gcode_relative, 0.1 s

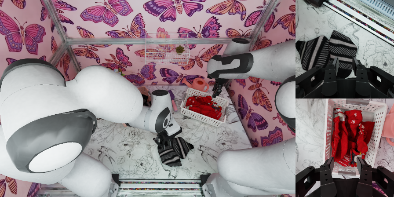R 463 -331 232, 0 -1 -100, 95 -31 0, 46. L 184 -34 124, -28 -15 -95, -52 85 2, 30. Camera -136 61 890, 64 1 -77, 1 -100 0

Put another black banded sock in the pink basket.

T1 G91 G1 X0.0 Y0.0 Z0.0 A0.0 B0.0 C0.0 S46.0
T2 G91 G1 X-1.7 Y-0.9 Z-9.2 A-1.0 B0.0 C-2.2 S29.7
